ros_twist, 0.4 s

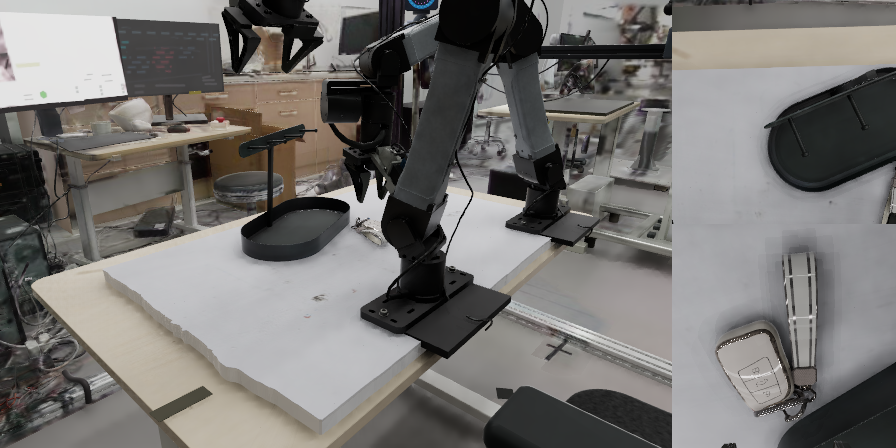R 216 76 81, 11 -4 -99, 38 93 0, 43. L 275 271 318, 52 0 -86, -2 -100 -1, 92. Camera -306 743 327, 64 -69 -34, -74 -68 0

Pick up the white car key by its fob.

right_twist: {linear: {x: -0.002, y: 0.010, z: -0.006}, angular: {x: -0.03, y: 0.00, z: 0.06}}
right_gripper: {position: 0.043}
left_twist: {linear: {x: 0.000, y: 0.000, z: 0.000}, angular: {x: 0.00, y: 0.00, z: 0.00}}
left_gripper: {position: 0.092}
